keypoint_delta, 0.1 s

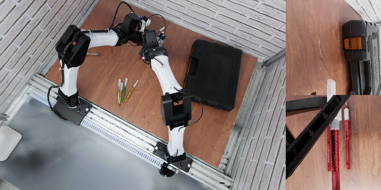R 24 796 445, -10 86 50, 82 36 -45, 6. L 65 802 532, 87 48 10, 49 -84 -25, 32. Camera 908, 0 97 26, 100 0 0

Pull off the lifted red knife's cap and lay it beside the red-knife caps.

R499499501505501498495496504 L501502501485527508516473492
